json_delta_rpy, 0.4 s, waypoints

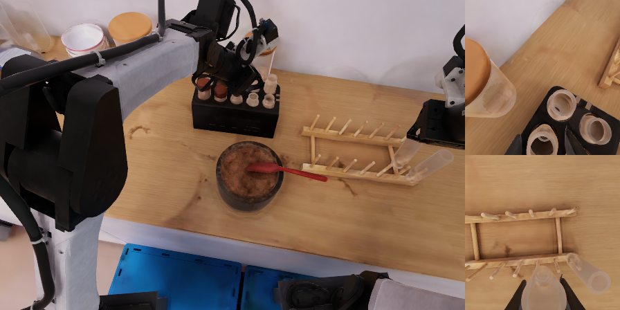R 279 -389 166, 35 -13 -93, -26 -97 4, 29. L 482 -100 117, 30 -67 -68, -92 -40 -1, 37. Camera 52 0 556, 46 -7 -89, -7 -100 4

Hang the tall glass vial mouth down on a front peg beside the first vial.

{"right": {"position": {"x": -15.9, "y": 9.6, "z": 5.1}, "rotation": {"roll": -1.4, "pitch": -7.6, "yaw": -0.1}, "grip": 0.25}, "left": {"position": {"x": -0.5, "y": 0.2, "z": -1.0}, "rotation": {"roll": 0.1, "pitch": 0.1, "yaw": 0.0}, "grip": 0.39}}
